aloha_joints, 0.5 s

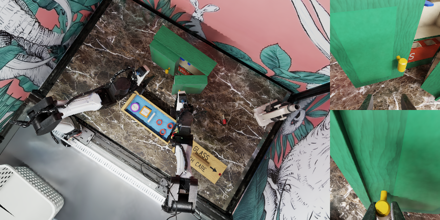R joints 27 97 46 29 -10 -4, 410 -66 136, 74 56 -38, 60 -80 0, 16. L joints -29 90 45 23 -10 -3, 414 105 164, 87 -31 -38, -33 -94 0, 33. Camera 203 -116 1229, 10 7 -99, 53 -85 0
[-0.498, 1.565, 0.785, 0.409, -0.172, -0.050, 0.36, 0.474, 1.686, 0.798, 0.500, -0.175, -0.063, 0.17]

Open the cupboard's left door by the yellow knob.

[-0.522, 1.657, 0.853, 0.429, -0.190, -0.057, 0.37, 0.133, 1.595, 0.738, 0.356, -0.706, -0.336, 0.13]
